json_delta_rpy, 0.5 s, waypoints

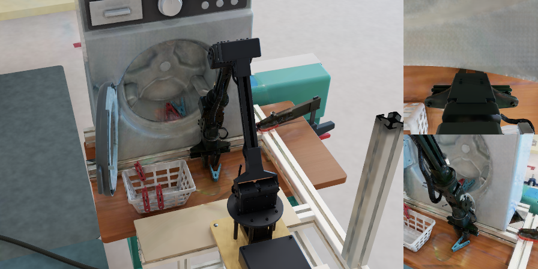R 307 -7 14, 16 0 -99, -3 -100 0, 13. Camera -645 296 915, 74 -22 -63, -29 -96 0

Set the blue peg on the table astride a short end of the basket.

{"arm": {"position": {"x": -22.8, "y": -1.3, "z": 22.4}, "rotation": {"roll": 0.3, "pitch": 1.4, "yaw": -5.7}, "grip": 0.50}}
